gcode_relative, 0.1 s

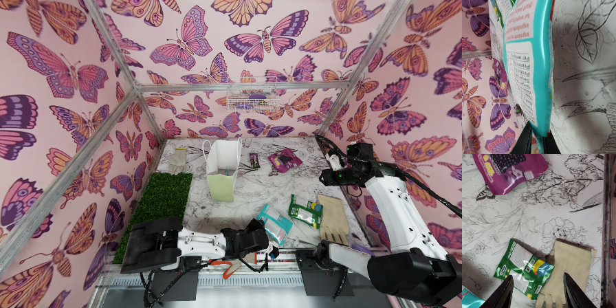R 275 -352 212, 41 -1 -91, 0 -100 1, 50. L 131 -59 81, 59 -56 -58, -38 43 -82, 11. Camera -52 71 797, 63 0 -77, -1 -100 -1

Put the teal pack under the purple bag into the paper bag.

T1 G91 G1 X0.0 Y0.0 Z0.0 A0.0 B0.0 C0.0 S49.6
T2 G91 G1 X0.0 Y0.0 Z0.0 A0.0 B0.0 C0.0 S5.9
